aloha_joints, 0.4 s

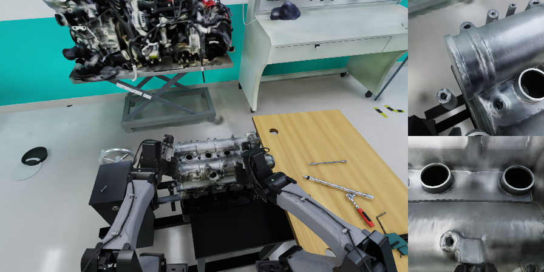R joints 28 69 52 -26 14 13, 329 -99 196, 73 11 -67, 14 -99 -1, 16. L joints -3 71 57 -28 11 9, 361 183 213, 71 -23 -67, -30 -95 1, 28. Camera -111 52 871, 68 0 -74, -2 -100 -2
[-0.051, 1.238, 0.991, -0.489, 0.199, 0.155, 0.31, 0.484, 1.213, 0.913, -0.449, 0.253, 0.232, 0.18]

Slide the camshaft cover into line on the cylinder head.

[-0.006, 1.227, 0.977, -0.530, 0.127, 0.183, 0.00, 0.504, 1.219, 0.942, -0.369, 0.251, 0.228, 0.00]
